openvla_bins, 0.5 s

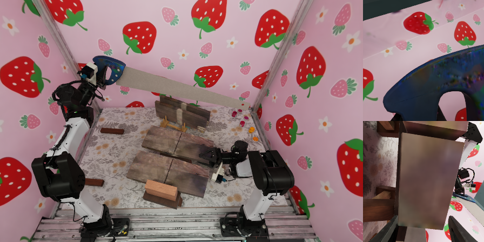R 94 181 788, -100 1 -3, 2 -55 -83, 68. L -326 -233 673, 44 -88 17, 84 47 27, 27. Camera 871, 0 -66 -75

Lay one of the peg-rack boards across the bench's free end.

129 128 127 127 129 129 177 128 128 128 128 128 128 0
